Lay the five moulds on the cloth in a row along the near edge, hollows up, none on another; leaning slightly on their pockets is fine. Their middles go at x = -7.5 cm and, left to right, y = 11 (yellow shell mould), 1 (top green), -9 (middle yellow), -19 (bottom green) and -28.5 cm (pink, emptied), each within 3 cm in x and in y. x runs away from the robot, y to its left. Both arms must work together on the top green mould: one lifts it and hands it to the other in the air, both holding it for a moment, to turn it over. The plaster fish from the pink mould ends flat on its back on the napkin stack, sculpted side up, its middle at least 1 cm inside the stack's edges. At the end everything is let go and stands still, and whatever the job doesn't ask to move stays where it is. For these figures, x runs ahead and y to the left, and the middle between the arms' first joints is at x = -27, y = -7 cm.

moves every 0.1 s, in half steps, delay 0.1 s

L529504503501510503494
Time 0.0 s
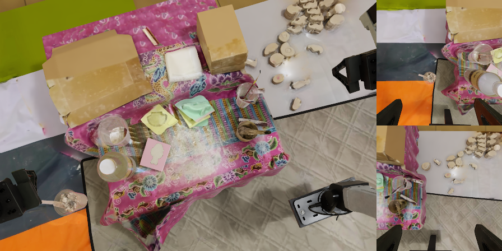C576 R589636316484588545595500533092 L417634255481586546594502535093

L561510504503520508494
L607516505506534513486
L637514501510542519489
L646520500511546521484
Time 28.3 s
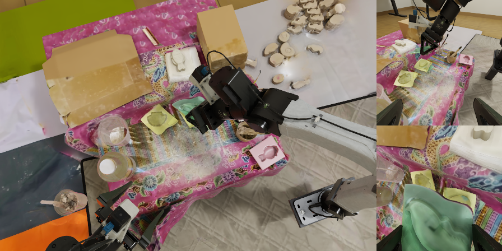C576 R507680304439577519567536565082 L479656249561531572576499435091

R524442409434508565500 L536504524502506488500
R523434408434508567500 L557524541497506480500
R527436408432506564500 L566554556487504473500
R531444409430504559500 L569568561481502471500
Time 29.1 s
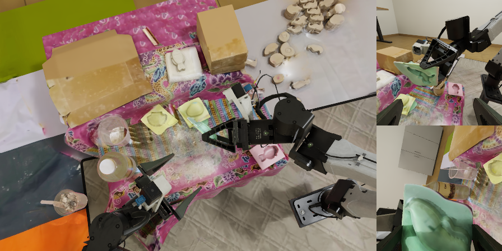C576 R511659282402518498516594530082 L502652263577503564564494423091

R521486450448500525500 L542562535479500483500
R517500466459502512500 L519546522485498490500
R515508484471502502500 L503534514486496497500
R512508496481504499500 L493520506490494498500
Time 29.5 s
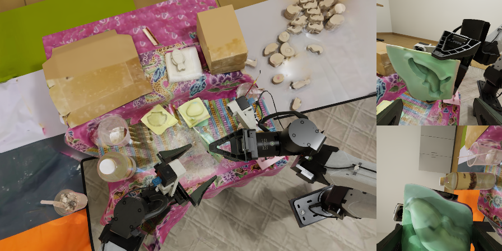C576 R512655274400503493502599510082 L510658269579499561560485422091

R513504501489506500500 L494514504494494500500
R513506499494506500500 L494514504494494500500
R513506499496506499500 L494514504496494500500
R509504499 L495514502496496500500
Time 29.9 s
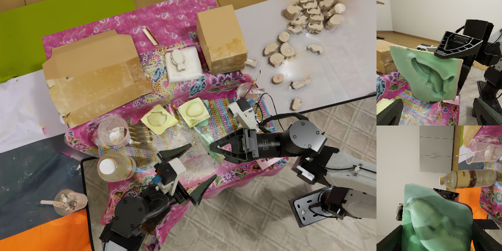C576 R513656274400503494502600505082 L510659269579500562561483422091

R504502501 L496514500
R502506501 L496514499
R502504501 L497512497
L499510497
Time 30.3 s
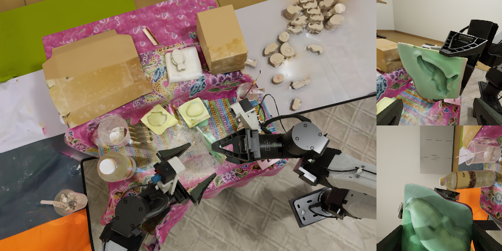C576 R514656274400503495502600505082 L509659270578500563562482423091

L498508499
L498504499
hold
hold
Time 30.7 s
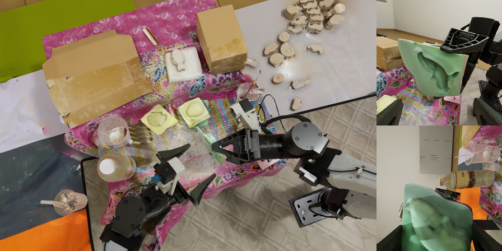C576 R514656274400503495503600504082 L509660269578501563562482424091

hold
L512496509496496505500
L523492519495490509500
L533478532500490504500
L538456547513492499500
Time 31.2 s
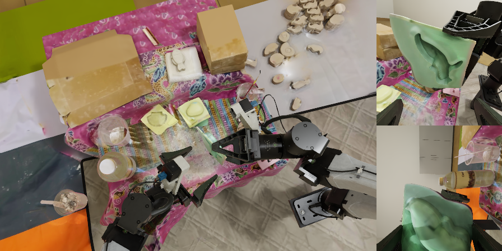C576 R514656274400503495503600504082 L511665269577509563564478426091

L530470544511494500500
L524478533508496501500
L519472524509496499500
L516470519510498497500
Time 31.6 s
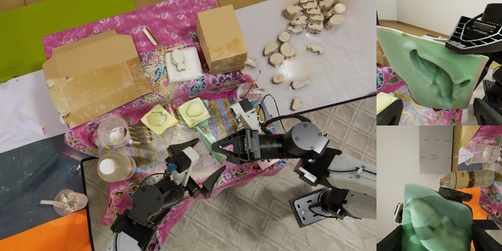C576 R514656274400503495503600504082 L515664274575509565565479427091

L513472516510498497500
L509472514509498499500
L508472512509500499500
L508472512509500499500
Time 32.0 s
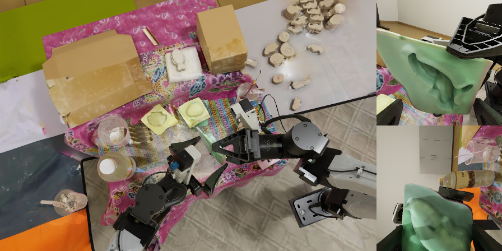C576 R514656274400503495503600504082 L516663275575508566566480428091

L509474510509500499500
L506480507506500500500
L503492503
L501496503
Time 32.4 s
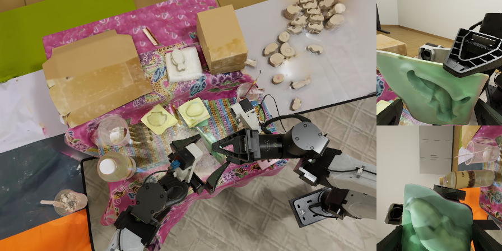C576 R514656274400503495503600504082 L517660276575506566566481427091

hold
hold
hold
hold
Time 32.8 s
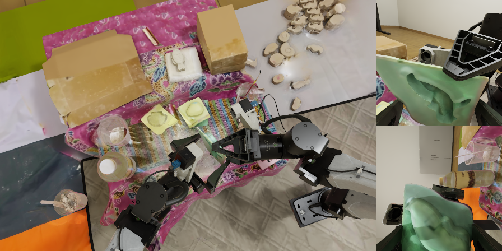C576 R514656274400503495503600504082 L517660277575505566566482427091

L500500500500500500495
L500500500500500500495
L500500500500500500490
L500500500500500500490
L500500500500500500490
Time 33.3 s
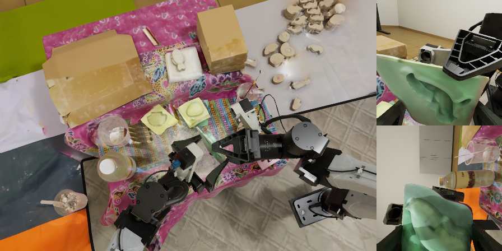C576 R514656274400503495503600505082 L517660277575506566566482427081

L500500500500500500490
L500500500500500500495
L500500500500500500495
L500500500500500500495
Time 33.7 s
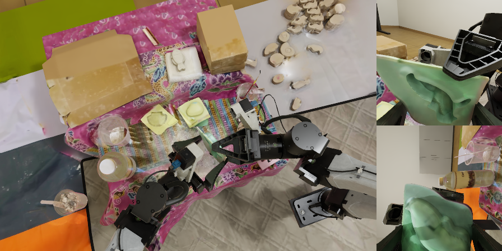C576 R514656274400503495503600505082 L517660277575506566566482427079

L500500500500500500505
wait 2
R500500500500498500514
R500500500500500500511
R499500497500500500507
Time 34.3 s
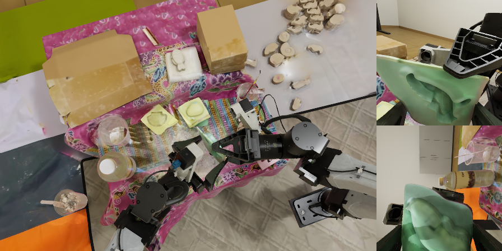C576 R514656274400503495503600505089 L517660277575506566566482427079

hold
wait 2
R526500504 L479500481499502502500
R553500508503502497500 L459502463499502504500
R552500531521510485500 L452514458493508519500
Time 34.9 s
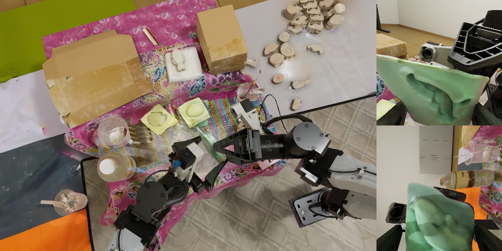C576 R516656274400504496504600504092 L516661276575507566566482427079

R537498553542516473500 L452534464486514535500
R523484573563520469500 L460546470484520547500
R516460587581522469500 L467524474490526548500
R513462595586524465500 L469508480496530550500
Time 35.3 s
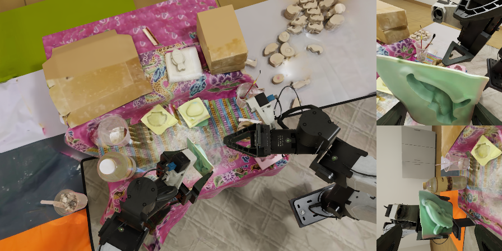C576 R523661280403524505524596514092 L508671269572536559567483428079

R512474601587526458500 L467510481495532552500
R496504595577522446500 L464520482493534557500
R481534587566520435500 L460530487491536561500
R462566571551516423500 L456544492488534564500
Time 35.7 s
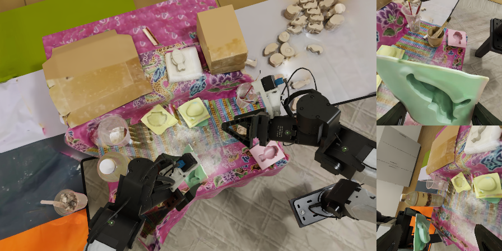C576 R524660292413542524549576543092 L502677263563567539559491420079

R452580559542512420500 L450550496489532568500
R446584556538512418500 L448552497486530570500
R448586557535514419500 L446554494485532571500
R450602562536514428500 L453576495486530565500
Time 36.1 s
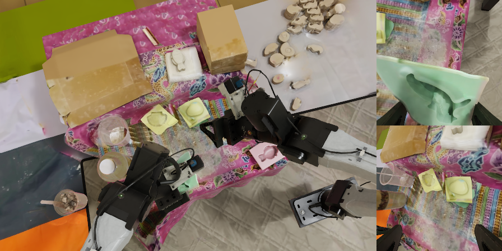C576 R516676297439572533576540552092 L494686259538591517547497412079

R453616567537514437500 L455596495487526561500
R470610561531512452500 L465602495490516541500
R477590553527510468500 L475594497497508525500
R485540539521508485500 L481572493498504510500
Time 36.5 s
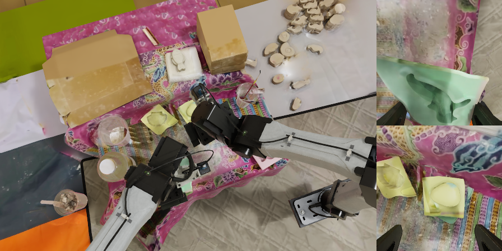C576 R509697304466583545585506553092 L490700260514599508535502406079

R486510525516506493500 L481562478493502508500
R487496517511504498500 L486544480492500505500
R484496513508504501500 L488532480492500503500
R486498509506502500500 L488526480492500503500
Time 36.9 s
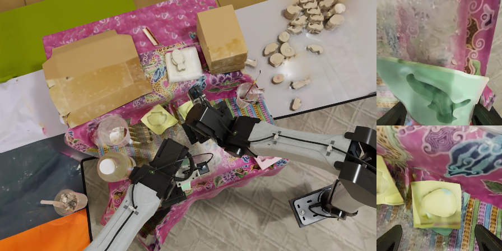C576 R509700306471582550586499551092 L489706260511599508534504406079

R486500509 L490522481495500502500
R489502506 L490522481495498502500
R495504502 L489520479492498503500
L491520479492498503500
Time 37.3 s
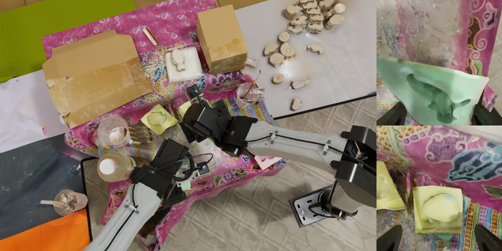C576 R508700308471581552586498551092 L489707260511599508533504406079

L493514484493498502500
L494510487
L498504493
hold
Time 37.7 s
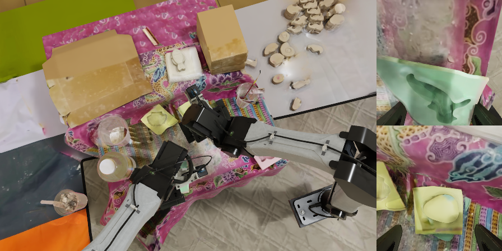C576 R507700308472580552586497551092 L487709258509599506533502406079

hold
hold
L500500500501500498514
L500500500501500498514
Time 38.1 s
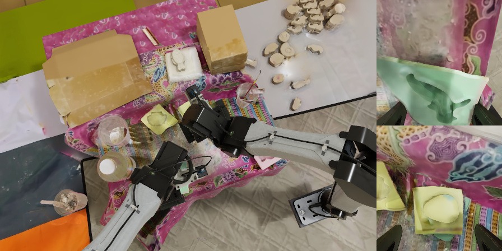C576 R507700308472580552586497551092 L487709258509599506533502406081

L500500500500500500508
L504498501
L503498503
L503498503
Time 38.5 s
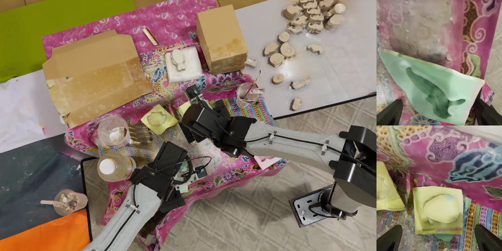C576 R507700308472580552586497551092 L487710257509599505533502406091

L500472500
L496444499
L497402503505498493500
L505366521517498485500
L516362525529490464500
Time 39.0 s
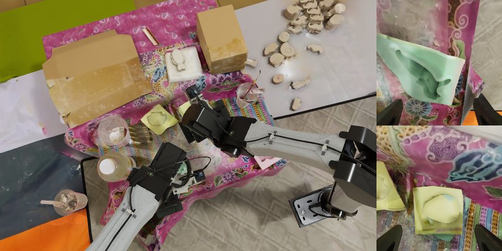C576 R507700308472580552586497551092 L485703254507600500533498406091

L519376524536480445500
L519388512535476436500
L519402496530476432500
R496514509499500502500 L521410489525476430500
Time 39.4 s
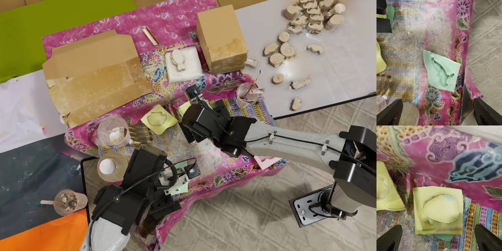C576 R507700308472580552586497551092 L488683258532592523543508410091

R491528518499502504500 L521410489524476428500
R493538519 L512412481525476428500
R497536518 L499416474525474430500
R497524518 L471430459527470435500
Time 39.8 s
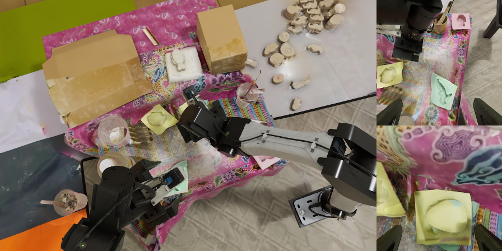C576 R505704309470580552586499551092 L490668258557567547557508418091

R498516523 L447442448527466440500
R502512522 L443458448521470452500
R504512519 L454468459517478462500
R506508513 L477482476507488475500
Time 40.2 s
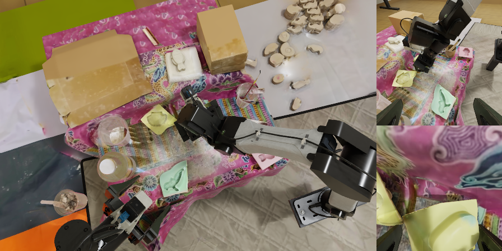C576 R503707310470580553586499551092 L481657251561538569573504432091

R506506511 L494494487501496485500
R507506509 L501498496500500494500
R507506509
R507506509
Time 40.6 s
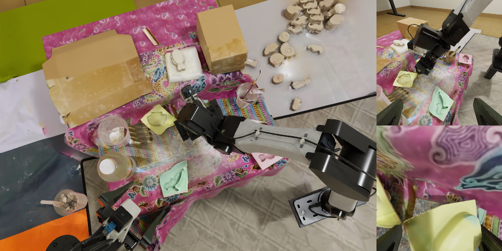C576 R503707311470580553586499550092 L480656248562532571576500435091

R506504507
R505502504 L496498499
hold
hold
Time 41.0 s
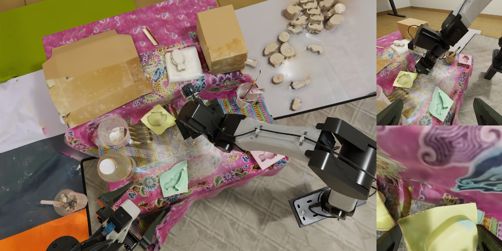C576 R504708312470580552586499550092 L480656248562531572576500435091

hold
hold
R511488494505494510500
R523476485508488518500
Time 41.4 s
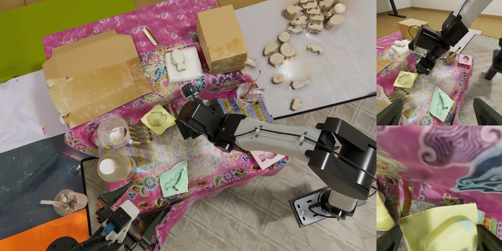C576 R503707312469579553586500551092 L479656248562531572576500435091

R543470472509482521500
R544450470511478526500
R529456479508484518500
R519476484502490505500
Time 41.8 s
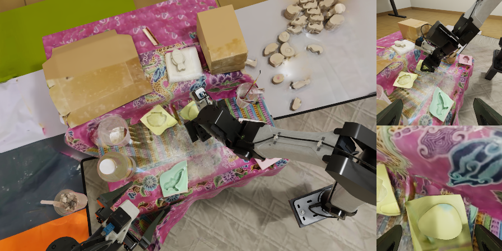C576 R508704310455571554582508557092 L479656248562531572576500435091

R509492487
R511492489
R512492492
R512492492
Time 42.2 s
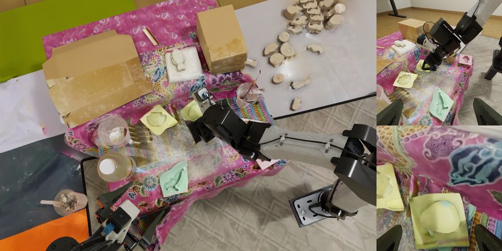C576 R508703309452570553580509560092 L479656248562531572576500435091

R508492495
R503492497
R503496497
hold
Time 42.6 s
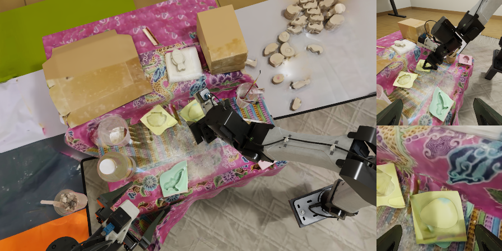C576 R509702308452570553579509560092 L479656248562531572576500435091

hold
hold
hold
R499500497500494489500
R498498495500488478500
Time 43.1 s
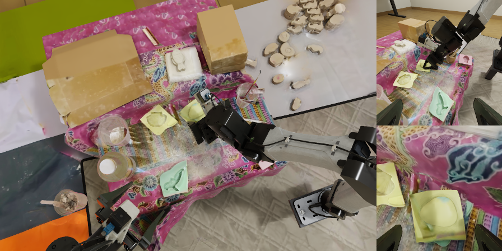C576 R510702308453571552580508560092 L479656248562531572576500435091

R490486498501484475500
R474468507506482479500
R465484519506486490500
R460506525506490496500
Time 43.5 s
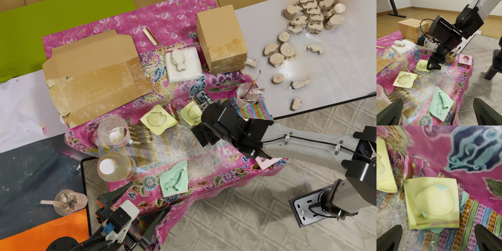C576 R513702307462579548576498565092 L479656248562531572576500435091

R467528526503494497500
R472538522
R473532520
R472524522
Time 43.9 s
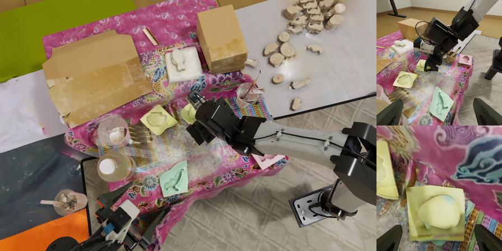C576 R509705308462579547573495568092 L479656248562531572576500435091

R475518520
R480518518
R483514517
R483510515
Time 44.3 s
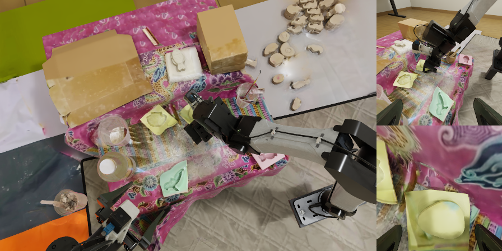C576 R508707309461579547573495568092 L479656248562531572576500435091

R485508516
R483508515
R489508511
R494506504
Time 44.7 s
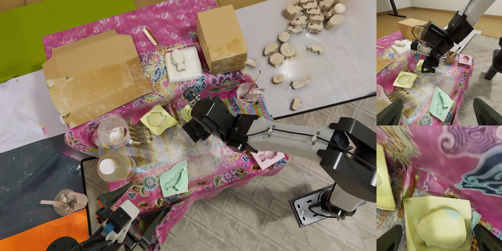C576 R506707311461579547573495568092 L479656248562531572576500435091

R497502503
hold
hold
hold
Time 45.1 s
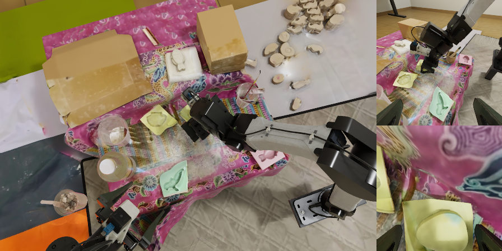C576 R506708311461579547573495568092 L479656248562531572576500435091

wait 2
R500500500500500500495
R500500500500500500495
R500500500500500500490
R500500500500500500490
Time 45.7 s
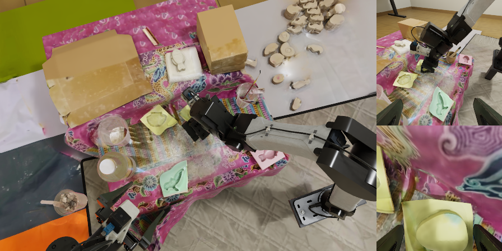C576 R506708311461579547573495568086 L479656248562531572576500435091

R500500500500500500490
R500500500500500500490
R500500500500500500490
R500500500500500500495
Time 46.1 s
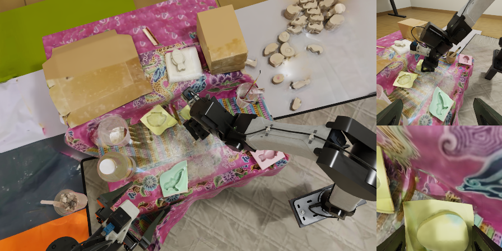C576 R506708311461579547573495568076 L479656248562531572576500435091

R500500500500500500495
R501480498500500500495
R501458498500500500505
R505416487495500507500
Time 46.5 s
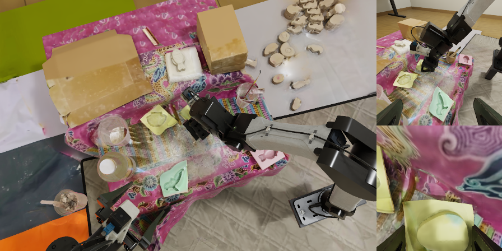C576 R506708311462580547573495568076 L479656248562531572576500435091

R507372477492500516500
R499358463479502539500
R492370454464504559500
R501406436448502563500
